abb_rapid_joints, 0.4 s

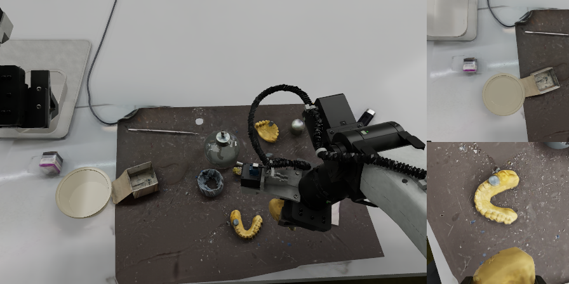R joints 13 75 51 -59 -18 -64, 210 -119 95, 5 33 -94, 98 -20 -2, 41. L joints 13 78 99 -84 7 11, 278 262 302, 46 -2 -89, 0 -100 2, 94. Camera -16 7 702, 51 -1 -86, -1 -100 0
T_ROB_R: MoveAbsJ [13.1,74.7,50.8,-59.1,-17.9,-64.2], vmax, fine, tool0;
T_ROB_R: g_MoveTo 40.8;
T_ROB_L: MoveAbsJ [12.7,78.0,98.8,-84.3,7.0,11.2], vmax, fine, tool0;
T_ROB_L: g_MoveTo 94.0;

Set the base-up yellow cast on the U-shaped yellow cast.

T_ROB_R: MoveAbsJ [12.7,74.2,50.6,-58.8,-20.5,-65.4], vmax, fine, tool0;
T_ROB_R: g_MoveTo 36.0;
